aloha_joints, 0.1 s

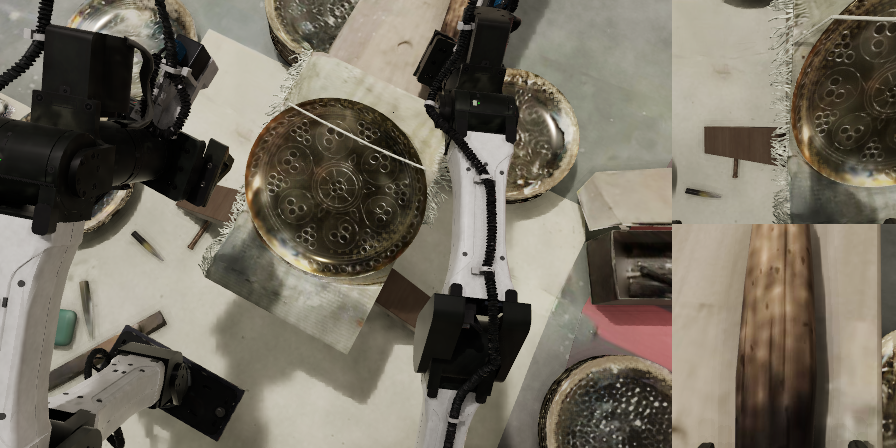R joints 22 145 137 -36 -3 18, 613 52 285, 65 31 -69, 19 -95 -25, 57. L joints 17 76 92 -80 12 14, 277 247 445, 46 -7 -88, -2 -100 7, 83. Camera 155 2 1039, 20 10 -98, 47 -88 0
[0.296, 1.330, 1.606, -1.402, 0.208, 0.251, 0.88, 0.375, 2.538, 2.392, -0.621, -0.051, 0.308, 0.60]

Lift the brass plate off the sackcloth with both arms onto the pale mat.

[0.318, 1.330, 1.589, -1.381, 0.268, 0.295, 0.78, 0.363, 2.475, 2.386, -0.637, -0.074, 0.275, 0.56]
